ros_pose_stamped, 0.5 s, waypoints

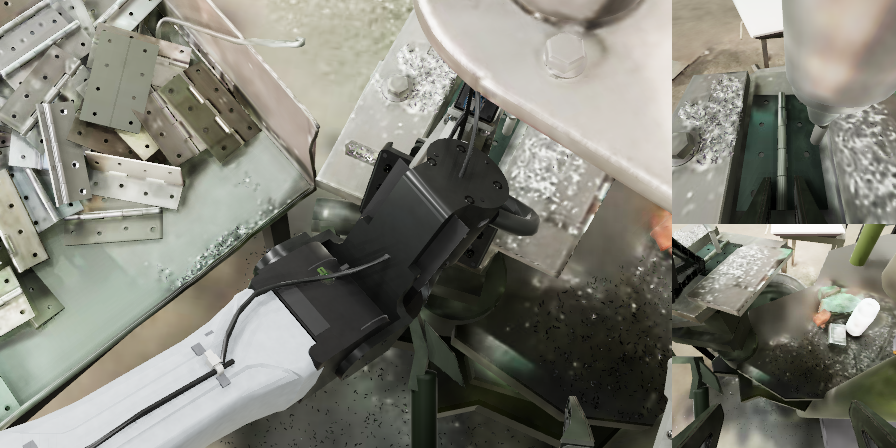R 187 -171 694, 83 3 -56, 4 -100 1, 92. L 384 -26 678, 82 -27 -51, -32 -95 -1, 18. Camera 62 27 1297, 37 6 -93, 16 -99 0
right_pose: {position: {x: 0.1869, y: -0.1711, z: 0.6943}, orientation: {x: -0.883, y: -0.022, z: -0.469, w: 0.004}}
right_gripper: {position: 0.0922}
left_pose: {position: {x: 0.3837, y: -0.0264, z: 0.6781}, orientation: {x: 0.857, y: -0.142, z: 0.489, w: 0.074}}
left_gripper: {position: 0.0177}

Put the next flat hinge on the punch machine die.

right_pose: {position: {x: 0.1869, y: -0.1711, z: 0.6945}, orientation: {x: -0.883, y: -0.022, z: -0.469, w: 0.004}}
left_pose: {position: {x: 0.3116, y: 0.0362, z: 0.7263}, orientation: {x: 0.885, y: 0.024, z: 0.464, w: 0.021}}
left_gripper: {position: 0.0174}
